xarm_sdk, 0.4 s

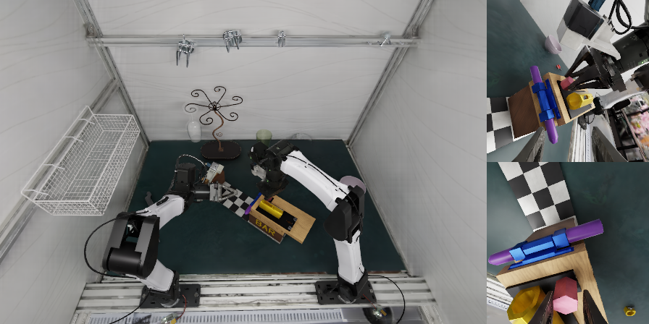R 302 -54 174, 0 -1 -100, 56 -83 0, 28. L 304 88 191, 7 -99 -16, -57 -17 80, 45. Camera -135 66 887, 64 -2 -76, -2 -100 1
right.set_servo_cartesian([301.7, -53.6, 173.7, 179.7, 0.3, 33.9])
right.set_gripper_position(255)
left.set_servo_cartesian([303.6, 87.9, 191.5, 101.0, -35.1, -2.2])
left.set_gripper_position(406)

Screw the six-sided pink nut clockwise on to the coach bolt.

right.set_servo_cartesian([301.1, -52.2, 173.5, 179.8, 0.2, 33.9])
right.set_gripper_position(134)
left.set_servo_cartesian([303.7, 87.9, 191.6, 100.9, -35.1, -2.3])
left.set_gripper_position(407)
